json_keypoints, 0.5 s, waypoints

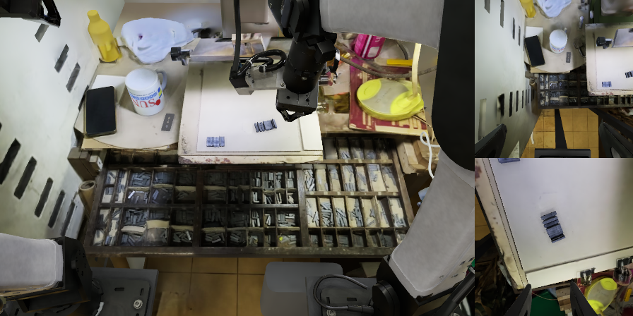R 342 -90 84, 19 7 -98, 98 -9 18, 36. L 271 275 317, 47 0 -88, 0 -100 0, 92. Camera -88 -20 556, 55 4 -83, 4 -100 -2
{"right": {"points": [319.4, -99.0, 201.7, 314.9, -87.9, 79.1, 369.5, -92.7, 89.3]}, "left": {"points": [213.6, 274.2, 422.4, 270.8, 218.6, 316.7, 270.3, 330.4, 316.8]}}

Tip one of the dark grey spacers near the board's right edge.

{"right": {"points": [337.5, -78.1, 181.4, 334.8, -74.0, 58.4, 387.8, -66.5, 69.7]}}
